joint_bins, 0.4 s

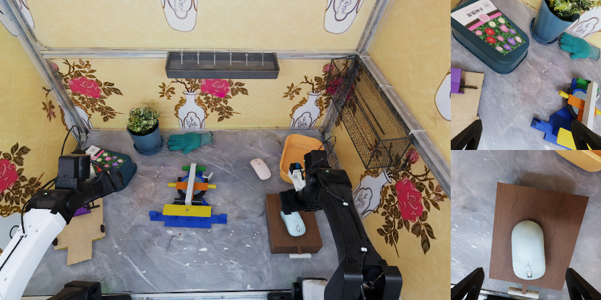R joints -4 73 63 -66 -5 -12, 254 -306 165, 25 7 -97, 16 -99 -3, 85. L joints -4 63 55 -40 -3 -29, 311 290 220, 68 1 -73, 32 -90 29, 92. Camera -133 -62 902, 64 -2 -76, -2 -100 1

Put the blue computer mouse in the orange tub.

127 131 128 119 132 116 234 128 128 128 128 128 128 255
